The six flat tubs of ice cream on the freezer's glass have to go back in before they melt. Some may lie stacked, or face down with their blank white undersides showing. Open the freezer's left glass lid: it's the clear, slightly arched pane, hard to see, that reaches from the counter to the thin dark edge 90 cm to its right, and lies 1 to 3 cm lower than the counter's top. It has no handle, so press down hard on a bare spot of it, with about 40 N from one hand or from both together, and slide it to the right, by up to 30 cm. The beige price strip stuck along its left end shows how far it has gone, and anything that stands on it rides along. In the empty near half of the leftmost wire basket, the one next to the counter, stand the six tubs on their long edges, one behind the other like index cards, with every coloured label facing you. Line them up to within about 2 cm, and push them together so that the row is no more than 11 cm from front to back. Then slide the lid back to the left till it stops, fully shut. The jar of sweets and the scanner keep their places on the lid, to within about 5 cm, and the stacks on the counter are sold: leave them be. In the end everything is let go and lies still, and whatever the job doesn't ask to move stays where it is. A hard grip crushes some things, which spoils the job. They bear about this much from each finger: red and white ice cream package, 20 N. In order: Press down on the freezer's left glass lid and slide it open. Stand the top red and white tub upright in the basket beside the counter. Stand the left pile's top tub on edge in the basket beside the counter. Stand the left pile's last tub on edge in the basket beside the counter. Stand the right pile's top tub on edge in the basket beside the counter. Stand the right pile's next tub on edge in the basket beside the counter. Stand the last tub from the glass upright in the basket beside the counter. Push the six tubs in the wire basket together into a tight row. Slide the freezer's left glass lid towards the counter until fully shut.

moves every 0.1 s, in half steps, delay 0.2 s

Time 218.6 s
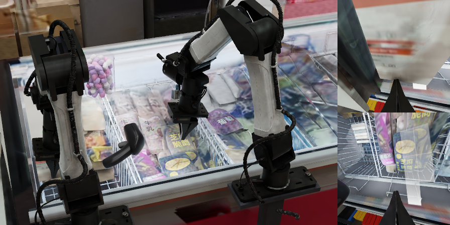C535 R504745557481598489593521529000 L425742511484598489593519530000

R498490500 L496494508
R500490500 L496498506
R498490502 L496498506
R496490506 L498498506
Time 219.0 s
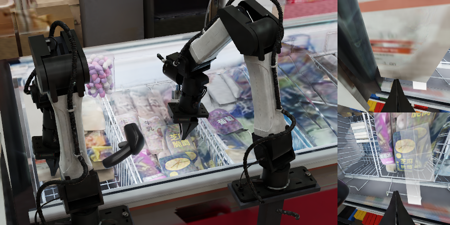C535 R504745556481598489593521529000 L425741512483598491593519530000

R496492506 L498498506
R496494506 L498500506
R498496506 L498500504
R498498506
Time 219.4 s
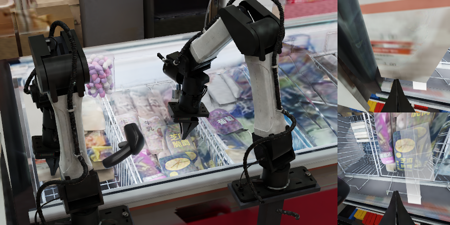C535 R504744556481598489593521529000 L425741512483598491593519531000

R498498504
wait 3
R506488494496500496540 L505490490494500498540
R515476485492500494540 L507478478490500495540
R517446485498500494536 L512448473490500495535
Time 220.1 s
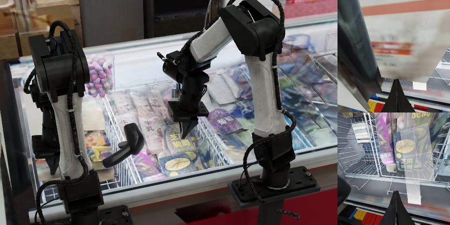C535 R504743556481598489593521529007 L425741512483598491593519531007

R519422483502502494511 L514424469492500496511
R517398485516504497506 L514396469506504500506
R517386487526506497500 L514382469516504503500
R513390483530508502500 L514380469526506505500
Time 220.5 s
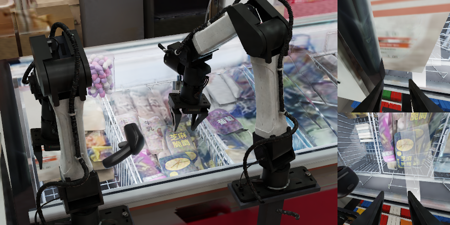C535 R504734555480598490593522529049 L425732512483598492593519531050

R509396484530510504500 L509384476530508508500
R507420490524512503500 L507410482524510505500
R504440494520512503500 L507434488518508503500
R506472500510510499500 L507468490508508498500
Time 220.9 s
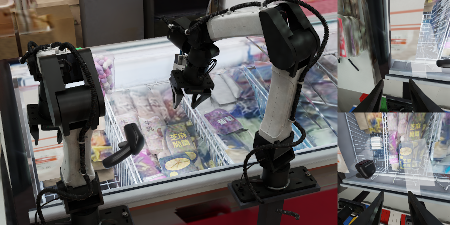C535 R504713553473596506591523533049 L425712510475596510592520533050

R506494504506508494500 L506490492502506496500
R506504508502508494500 L506500496500506496500
R502506508502506494500 L506500500500506496500
R501506510502506496500 L506500502500506496500
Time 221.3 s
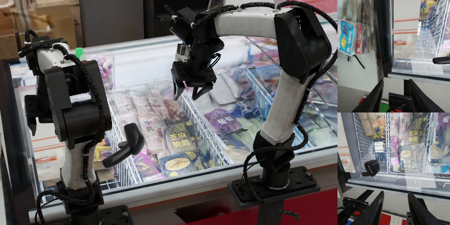C535 R504706552471595512592523533049 L425706509473595515592521533050

R499506510504506496500 L506500502500504496500
R499506510502506496500 L504500504
R500506506 L502498504
R500506504 L502498502
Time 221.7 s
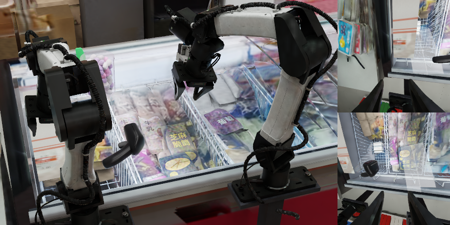C535 R505706552473595513592522531049 L426707508474595515593520532050

R498506502
R498506502
hold
hold
